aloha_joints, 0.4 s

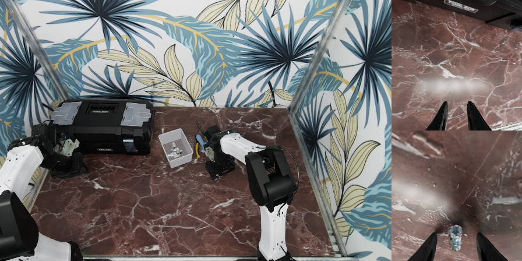R joints 22 116 81 -54 1 -4, 344 -170 17, -2 -2 -100, 43 -90 1, 52. L joints 16 86 67 -61 19 6, 297 333 129, 24 -27 -93, 11 -95 30, 27. Camera -108 -61 880, 62 -1 -78, 0 -100 1
[0.288, 1.494, 1.163, -1.056, 0.340, 0.098, 0.30, 0.380, 2.031, 1.414, -0.950, 0.023, -0.061, 0.57]

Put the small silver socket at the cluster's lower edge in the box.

[0.288, 1.494, 1.163, -1.056, 0.340, 0.098, 0.29, 0.379, 2.031, 1.411, -0.947, 0.022, -0.063, 0.53]
